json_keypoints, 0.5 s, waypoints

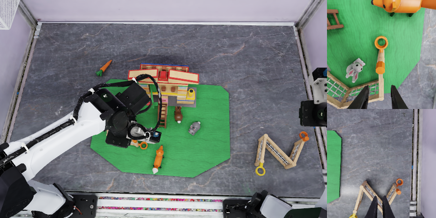R 268 -410 197, 41 0 -91, 1 -100 0, 9. L 212 111 103, 1 0 -100, -98 19 -1, 32. Camera -1 -28 863, 38 3 -93, 3 -100 -2
{"right": {"points": [219.1, -410.1, 307.1, 267.8, -395.9, 197.4, 268.0, -424.5, 197.5]}, "left": {"points": [210.3, 111.7, 223.3, 185.8, 116.3, 103.1, 237.2, 106.1, 103.6]}}

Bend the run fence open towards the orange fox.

{"right": {"points": [219.0, -410.1, 306.9, 267.7, -395.7, 197.2, 267.9, -424.5, 197.3]}, "left": {"points": [211.1, 111.7, 180.9, 186.3, 117.0, 60.6, 238.6, 106.5, 61.2]}}
